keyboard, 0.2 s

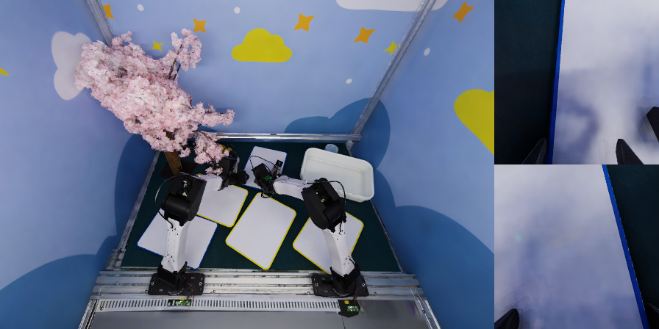R 134 867 591, 18 75 64, 88 16 -44, 96. L -10 862 614, 50 68 54, 86 -44 -26, 55. Camera 888, 1 78 63, 100 -1 0

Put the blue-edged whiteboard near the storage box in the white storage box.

R> d2 r7 s1 k5 q2 j5 x1
